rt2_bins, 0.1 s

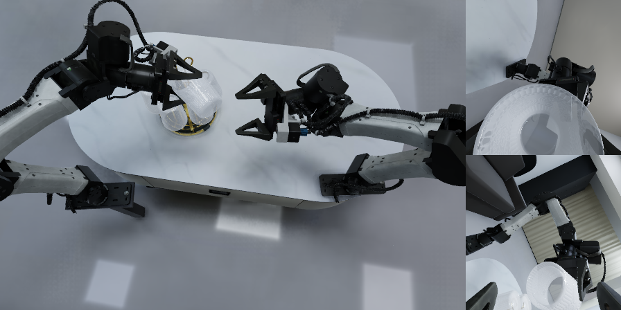R 94 -50 323, -29 94 16, 41 -2 91, 93. L 176 58 318, -1 -93 -36, 15 -35 92, 77. Camera -196 -29 854, 35 0 -94, -4 -100 -2

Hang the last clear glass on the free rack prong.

0 126 128 130 131 123 129 1 127 126 130 127 132 130 66
